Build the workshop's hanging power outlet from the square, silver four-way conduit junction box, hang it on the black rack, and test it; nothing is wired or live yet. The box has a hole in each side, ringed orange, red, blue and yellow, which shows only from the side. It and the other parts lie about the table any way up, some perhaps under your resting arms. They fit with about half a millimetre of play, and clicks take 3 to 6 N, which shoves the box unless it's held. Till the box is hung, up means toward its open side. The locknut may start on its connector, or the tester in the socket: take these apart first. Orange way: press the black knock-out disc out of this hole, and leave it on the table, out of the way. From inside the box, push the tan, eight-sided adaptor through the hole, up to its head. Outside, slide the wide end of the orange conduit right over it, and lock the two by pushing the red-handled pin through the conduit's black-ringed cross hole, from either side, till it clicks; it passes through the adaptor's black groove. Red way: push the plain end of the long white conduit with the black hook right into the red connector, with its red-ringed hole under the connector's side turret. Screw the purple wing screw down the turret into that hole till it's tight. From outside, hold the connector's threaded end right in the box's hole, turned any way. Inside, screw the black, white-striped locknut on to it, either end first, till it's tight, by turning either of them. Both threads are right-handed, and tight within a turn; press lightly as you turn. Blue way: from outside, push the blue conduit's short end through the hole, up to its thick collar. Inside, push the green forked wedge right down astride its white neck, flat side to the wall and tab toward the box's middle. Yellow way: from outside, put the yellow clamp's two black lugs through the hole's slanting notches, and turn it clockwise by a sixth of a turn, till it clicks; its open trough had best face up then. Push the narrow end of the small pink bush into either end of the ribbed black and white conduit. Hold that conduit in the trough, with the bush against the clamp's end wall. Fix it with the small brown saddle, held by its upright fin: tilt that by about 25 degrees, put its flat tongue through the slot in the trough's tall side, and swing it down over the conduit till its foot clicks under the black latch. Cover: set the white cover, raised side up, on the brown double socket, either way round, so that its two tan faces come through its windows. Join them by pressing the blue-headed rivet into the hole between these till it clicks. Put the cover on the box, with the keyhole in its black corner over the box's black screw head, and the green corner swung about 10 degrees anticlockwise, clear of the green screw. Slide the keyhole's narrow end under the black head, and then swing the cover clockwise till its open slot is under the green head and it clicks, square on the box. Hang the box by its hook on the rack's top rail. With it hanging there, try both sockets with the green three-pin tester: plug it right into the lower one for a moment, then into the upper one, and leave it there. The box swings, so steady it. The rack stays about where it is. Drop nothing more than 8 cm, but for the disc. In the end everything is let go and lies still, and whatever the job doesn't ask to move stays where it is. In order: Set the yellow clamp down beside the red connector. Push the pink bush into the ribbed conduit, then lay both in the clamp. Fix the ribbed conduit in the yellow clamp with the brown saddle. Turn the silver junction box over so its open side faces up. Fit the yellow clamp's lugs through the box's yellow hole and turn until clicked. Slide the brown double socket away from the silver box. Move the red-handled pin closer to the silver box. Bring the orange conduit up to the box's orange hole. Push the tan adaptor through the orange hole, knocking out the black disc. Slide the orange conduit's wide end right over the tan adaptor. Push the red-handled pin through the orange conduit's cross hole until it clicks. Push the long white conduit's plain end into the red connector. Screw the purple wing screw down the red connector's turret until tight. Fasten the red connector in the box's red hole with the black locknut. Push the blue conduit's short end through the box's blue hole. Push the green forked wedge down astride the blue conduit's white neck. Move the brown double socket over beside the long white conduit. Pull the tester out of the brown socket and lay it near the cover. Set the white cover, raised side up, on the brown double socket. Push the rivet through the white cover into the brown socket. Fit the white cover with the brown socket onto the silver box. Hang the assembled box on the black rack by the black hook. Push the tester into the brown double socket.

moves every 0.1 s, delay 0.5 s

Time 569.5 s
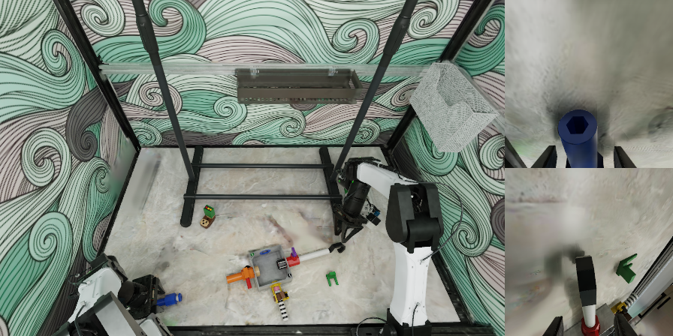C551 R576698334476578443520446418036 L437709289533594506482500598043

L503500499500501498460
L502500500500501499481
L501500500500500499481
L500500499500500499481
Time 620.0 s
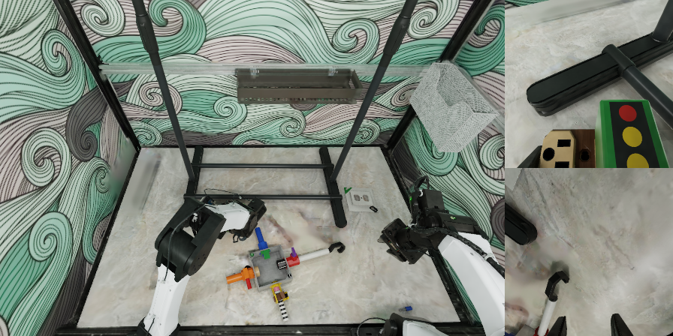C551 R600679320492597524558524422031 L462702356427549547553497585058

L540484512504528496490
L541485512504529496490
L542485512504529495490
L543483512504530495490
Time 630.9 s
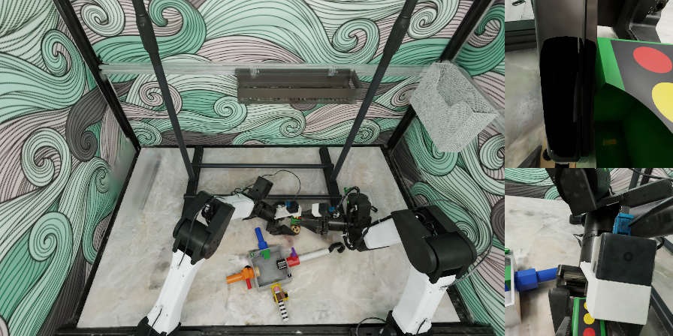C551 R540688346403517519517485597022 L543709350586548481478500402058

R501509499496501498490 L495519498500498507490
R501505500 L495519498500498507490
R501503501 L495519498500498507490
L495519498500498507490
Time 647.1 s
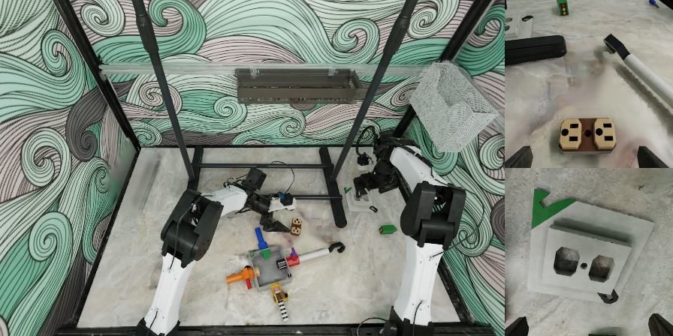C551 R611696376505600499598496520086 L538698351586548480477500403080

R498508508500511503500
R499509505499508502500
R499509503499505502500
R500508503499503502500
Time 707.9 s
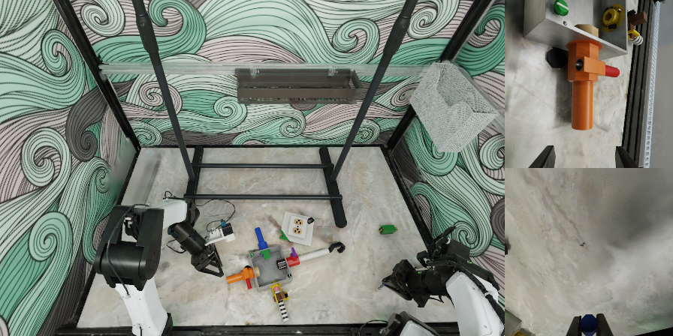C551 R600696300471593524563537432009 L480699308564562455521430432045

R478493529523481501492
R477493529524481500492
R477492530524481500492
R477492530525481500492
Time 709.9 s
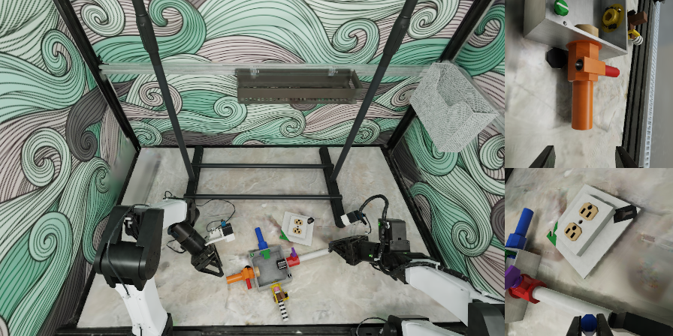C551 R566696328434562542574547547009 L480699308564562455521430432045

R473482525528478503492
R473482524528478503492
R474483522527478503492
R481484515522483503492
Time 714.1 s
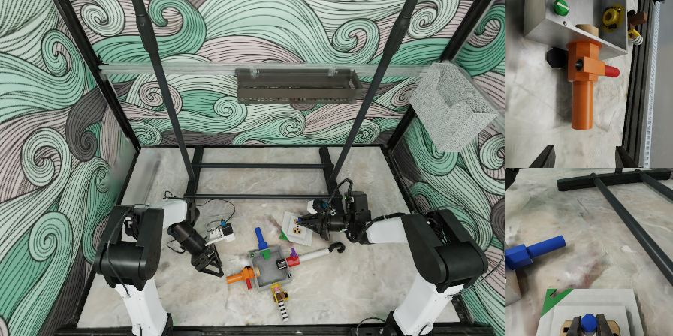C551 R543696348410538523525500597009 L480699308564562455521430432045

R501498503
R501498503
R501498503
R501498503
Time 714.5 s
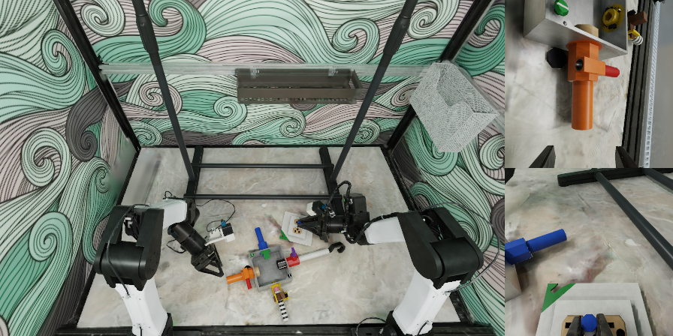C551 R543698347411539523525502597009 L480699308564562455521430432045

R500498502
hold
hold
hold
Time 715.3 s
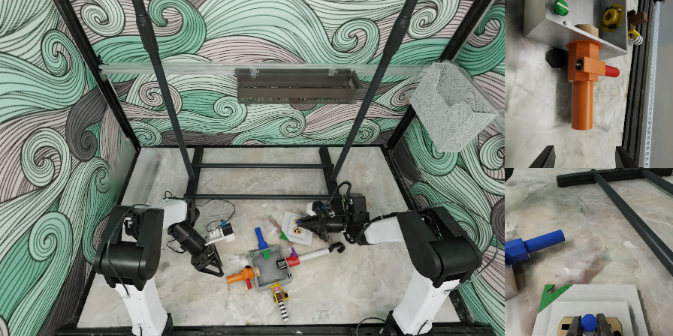C551 R543698348410538523525500597009 L480699308564562455521430432045

R501504501
R500505501
R501506501
R501506500499501499492
R501507499
R502508499
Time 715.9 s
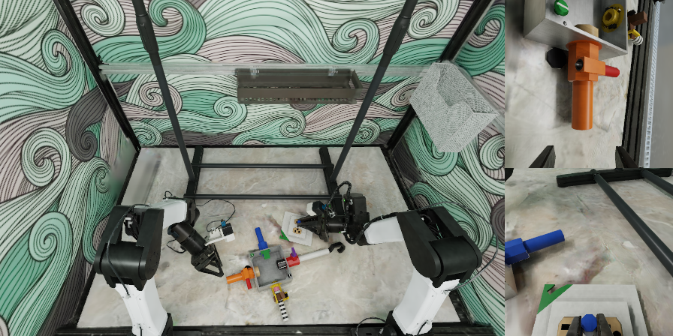C551 R543698348410538523525499597009 L480699308564562455521430432045

R502509500
R502509500
R502507500498501499492
R502507500
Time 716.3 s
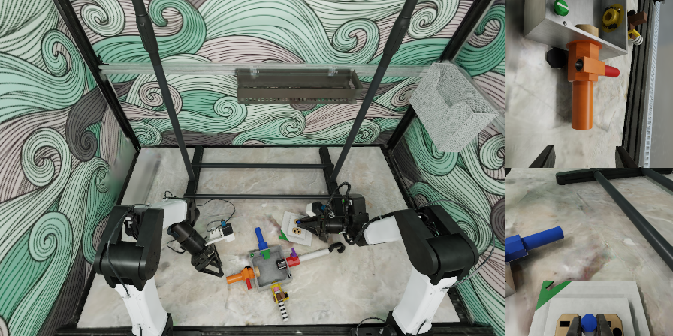C551 R543700348410538523525500597009 L480699308564562455521430432045

R501505501
R501504501
R501503501
R501503501
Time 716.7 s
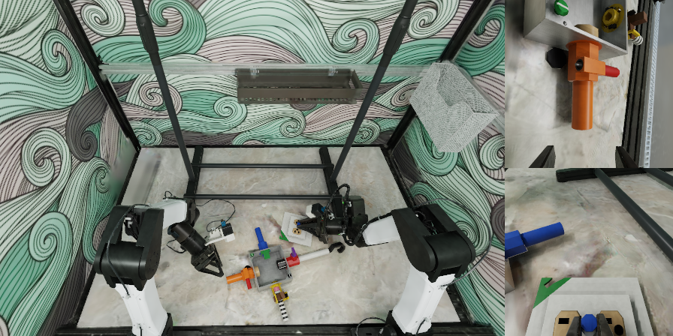C551 R543702347411538523525500597009 L480699308564562455521430432045

R501502501
R501502501
R501503501
R501502501
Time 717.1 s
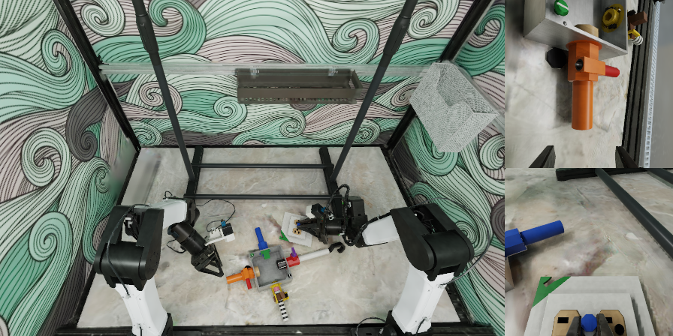C551 R543702347411538523525501597009 L480699308564562455521430432045

R501502501
R501502501
R501502501
R501502500
R501502500
R501502500
R501502501
R501502500
R501502500
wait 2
R502506499498501498492
R503512497496502497492
R503516495494502497492
R503519493493503496492
R503519493493503496492
R504523492492503495492
R505526491491504494492
R506529490490504493492
R506529490490505493492
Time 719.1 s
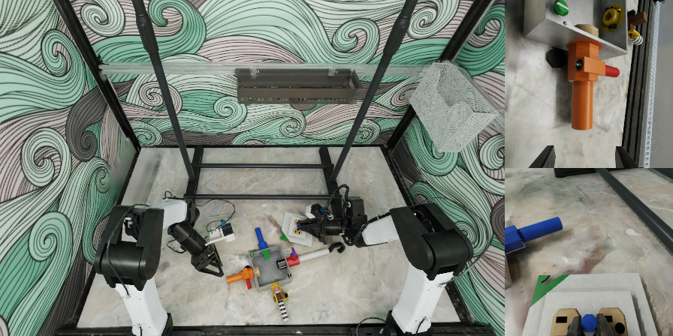C551 R544703347411539523526502597009 L480699308564562455521430432045

R507532490489505492492
R508534489488506491492
R509537488487506490492
R509539487487506490492
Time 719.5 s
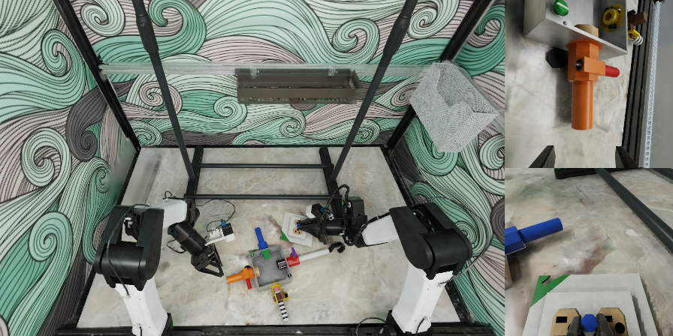C551 R544703347411539523526502597009 L480699308564562455521430432045

R509539488487506490492
R509538488487506489492
R509538488487506489492
R509538488487506489492
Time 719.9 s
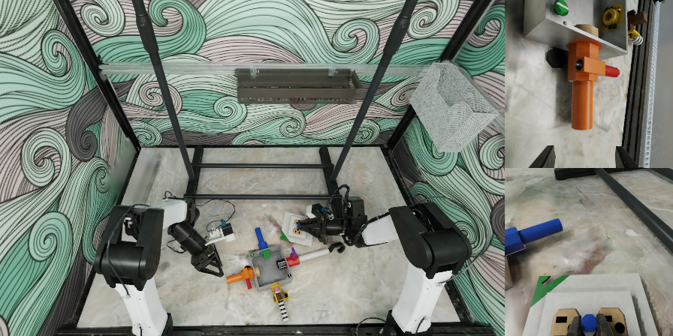C551 R544703348410538523526503597009 L480699308564562455521430432045

R509538488487506489492
R509538488487506489492
R509538488487506489492
R509538488487506489492
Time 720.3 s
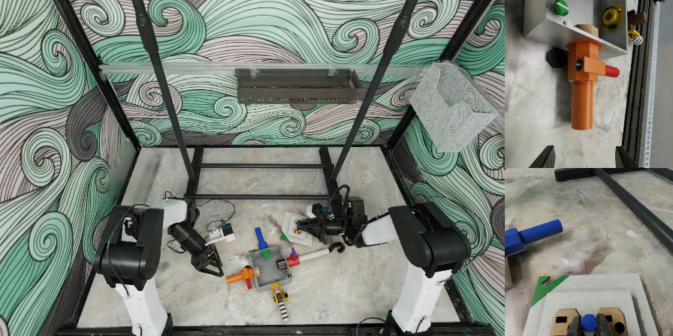C551 R544703348410537523526503597009 L480699308564562455521430432045

R509538488487506489492
R509538488487506489492
R509538488487506489492
R509538488487506489492
R508533489489506490492
R507528491490505491492
R506524492492504493492
R504519494494503494492
R503514495495503495492
R502510496496502497492
R501505497497501498492
R500500499499500499492
hold
hold
R499501498
R499501498
R499501498
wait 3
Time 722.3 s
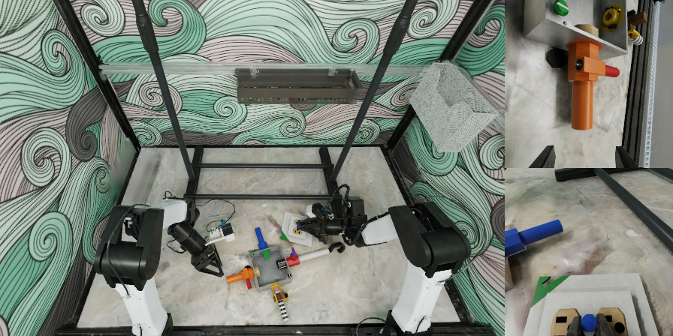C551 R544703348410537522526504597009 L480699308564562455521430432045

R499497499501500501492
R498493500502499502492
R498493500502499502492
R498494500502499501492
R498494500
R498494500
R497494500
R497494500
R499497500
R500500500500500499492
R500501500
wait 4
R500500500
R500499499
R500499499500500500516
R500499499500501500516
R500499499500500500513
R500499496
R500499496
R499499496
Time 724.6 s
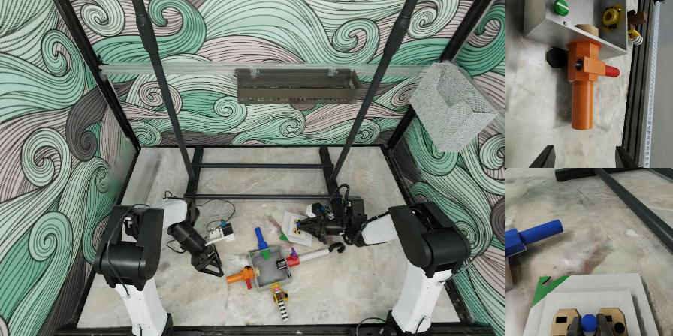C551 R544703348410538522526504597010 L480699308564562455521430432045

R499499497
R499499497
R499499498
hold
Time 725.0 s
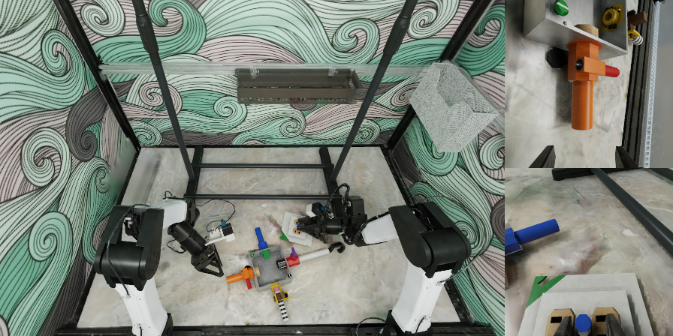C551 R544703348411538523527503596023 L480699308564562455521430432045

R504492498
R509485496
R513478496500500498505
R515471498502500497505
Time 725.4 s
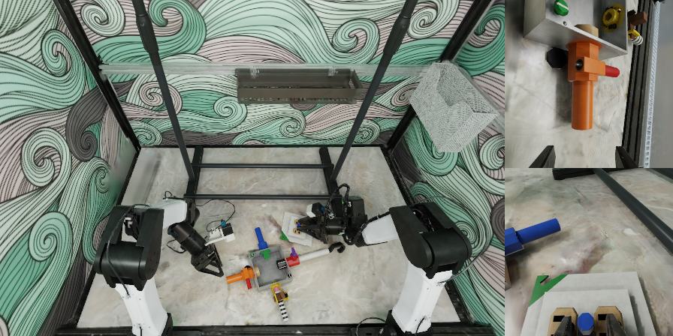C551 R544703348411539523527504596023 L480699308564562455521430432045

R508477501501498491512
R501486503500497486510
R497494506498498481514
R496498503497498478510
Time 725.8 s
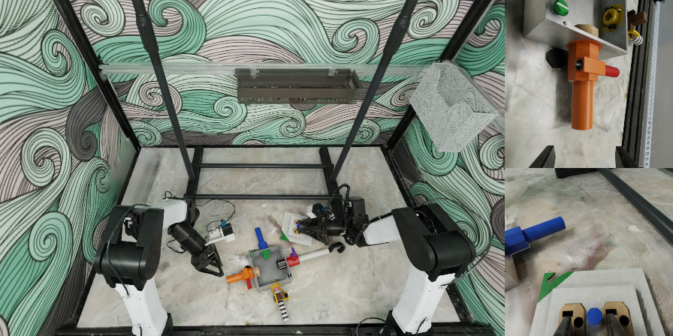C551 R545702346411540522527507596024 L480699308564562455521430432045

R497498503496499475519
R500497505497500474514
R501496506497500474516
R502497505497500474510
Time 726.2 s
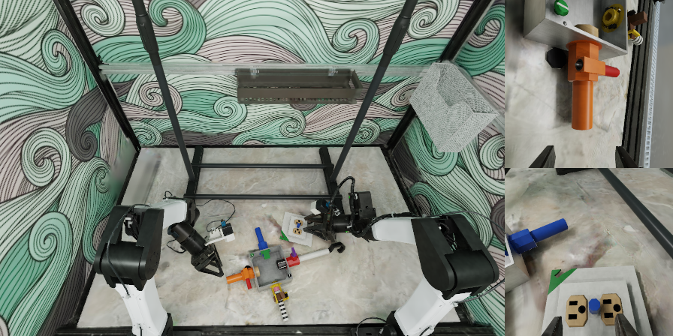C551 R548696345415549521527506596039 L480699308564562455521430432045

R502497506497500474515
R502498506496500474510
R503500506495500473514
R503505504494501472510
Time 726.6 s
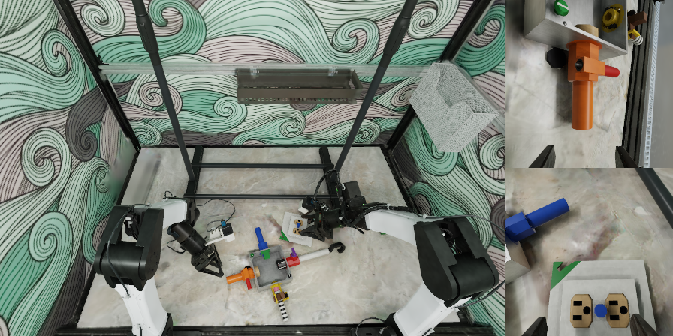C551 R545697345429569515525505597061 L480699308564562455521430432045

R504507503493502472505
R505506502493503472500
R505504503493503473500
R505503503494503473500
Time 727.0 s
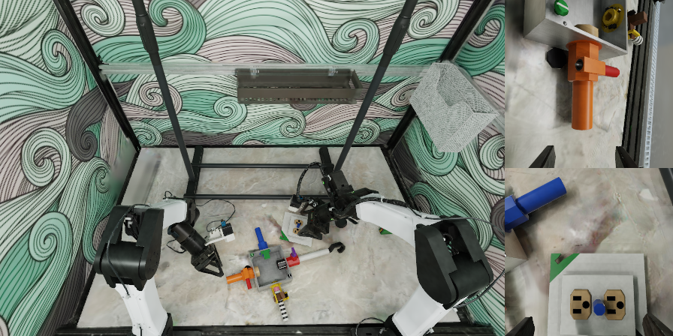C551 R544695345448585512524501597080 L480699308564562455521430432045

R506503502495503477500
R506503502495502480500
R507502502497503487500
R505501504499503492500
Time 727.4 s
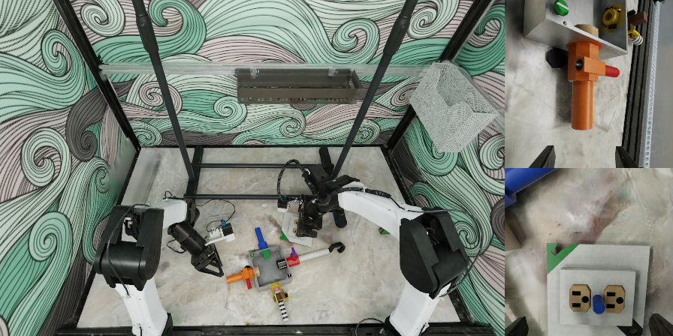C551 R543695346473596506522500598087 L480699308564562455521430432045

R503501503500502496500
R500501505
R497501507
R496501507
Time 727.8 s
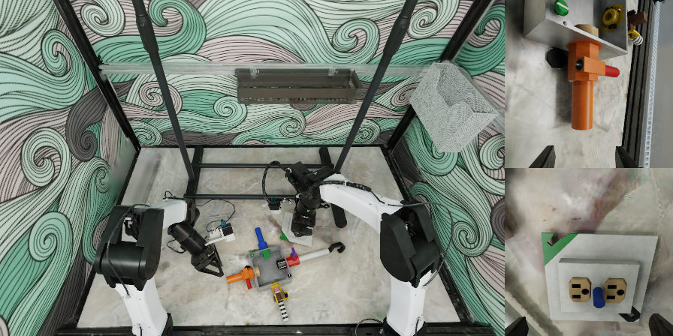C551 R543696346495600501522500598087 L480699308564562455521430432045

R496501507
R497502504
R497501503
R498501502
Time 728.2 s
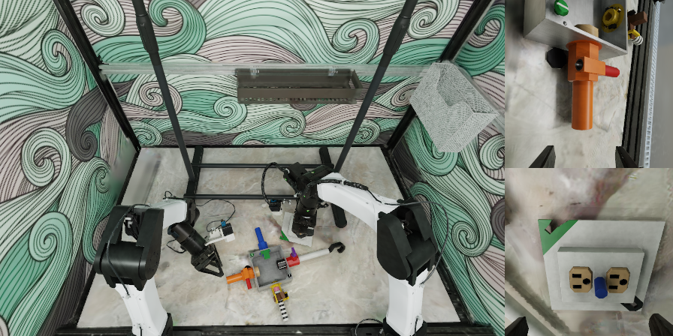C551 R545696345500600499523501597087 L480699308564562455521430432045

R498500502
hold
hold
hold
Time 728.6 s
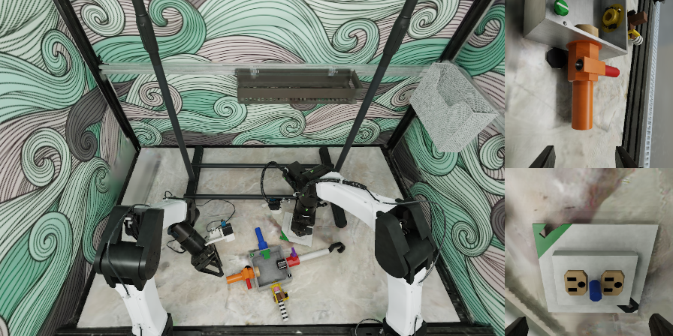C551 R544696346501600500524500597087 L480699308564562455521430432045

hold
hold
R500500500500500500460
R500500500500500500460
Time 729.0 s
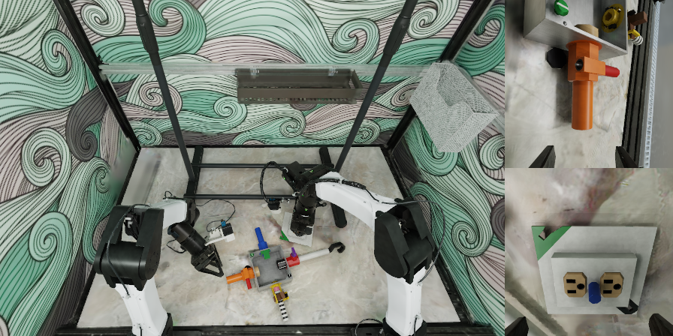C551 R544696346500600500524499597087 L480699308564562455521430432045

R500500500500500500472
R500500500500500500492
hold
hold
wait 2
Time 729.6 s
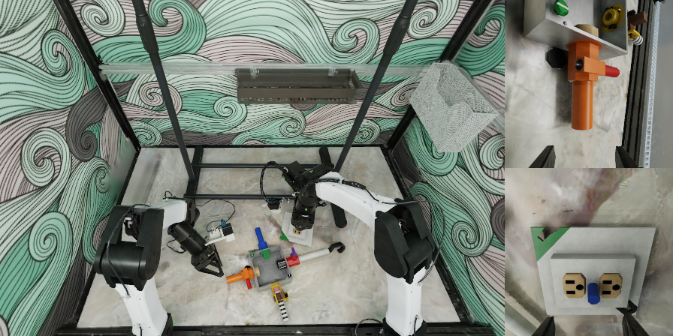C551 R544696346500600501524499597046 L480699308564562455521430432045

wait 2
R501502501500500500476
R502505503500501500476
R502505503499501500488
R503506503499501500488
R503506503500501500488
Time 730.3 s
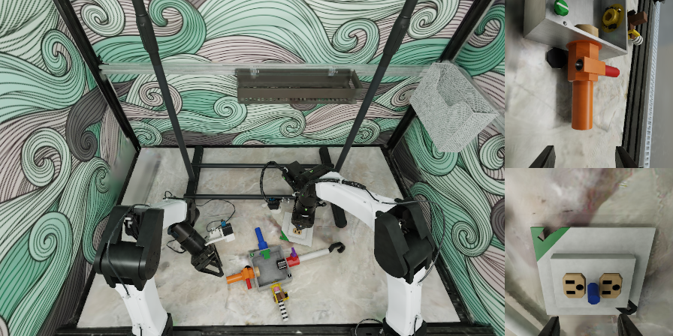C551 R544696346500600501524499597041 L480699308564562455521430432045

R502503503500500500491
R502503502
R503502500
R503501501
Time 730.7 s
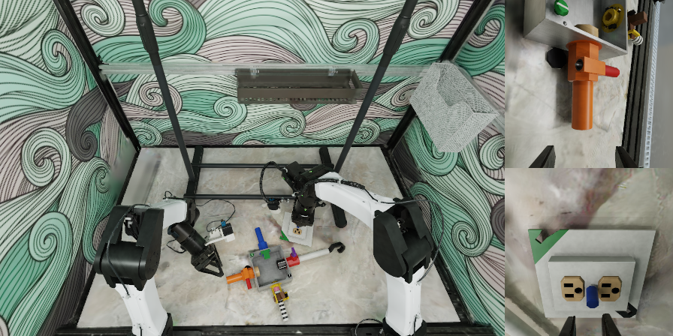C551 R544697347500600501524499597014 L480699308564562455521430432045

R503501501
R503501501
R503501501
R502504500
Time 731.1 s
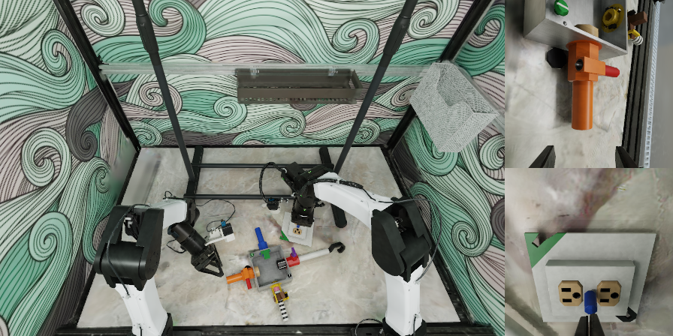C551 R543698347500600501524499597000 L480699308564562455521430432045

R502506500
R501507499
R502507498
R502506497
R503506496
R503505495
R503505496
